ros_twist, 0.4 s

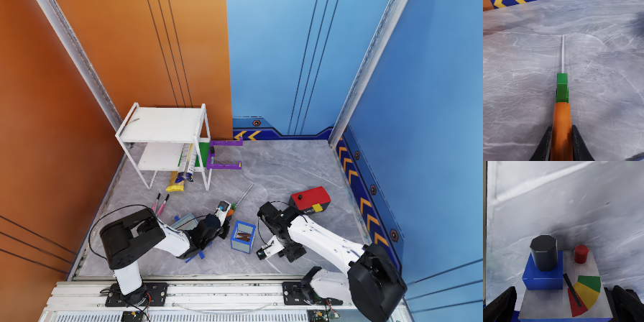R 156 -233 65, 13 -23 -97, 89 46 1, 95. L 282 -1 30, 74 -47 -48, -55 -84 -2, 18. Camera -125 -63 879, 64 0 -76, -1 -100 -1

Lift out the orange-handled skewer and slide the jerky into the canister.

right_twist: {linear: {x: 0.002, y: -0.005, z: -0.025}, angular: {x: 0.00, y: 0.00, z: 0.00}}
right_gripper: {position: 0.096}
left_twist: {linear: {x: 0.003, y: -0.004, z: -0.031}, angular: {x: 0.00, y: -0.01, z: 0.02}}
left_gripper: {position: 0.000}
